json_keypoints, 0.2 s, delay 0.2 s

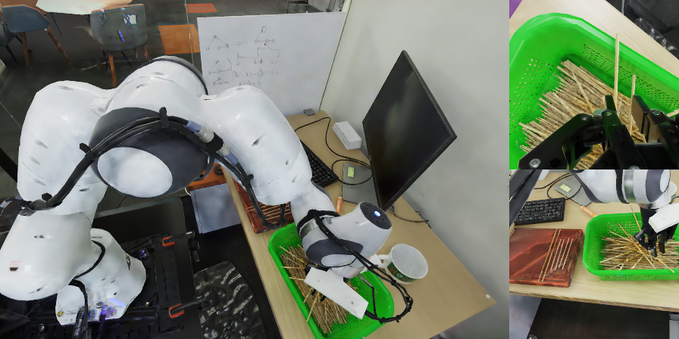R 531 -198 130, -17 -12 -98, -62 79 1, 24. Camera 249 -327 875, 25 62 -74, 95 -31 6
{"arm": {"points": [551.3, -184.2, 247.0, 544.8, -215.8, 129.3, 517.7, -181.1, 129.8]}}

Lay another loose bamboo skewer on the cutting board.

{"arm": {"points": [544.8, -189.7, 245.1, 539.9, -222.1, 127.6, 511.9, -188.3, 127.6]}}
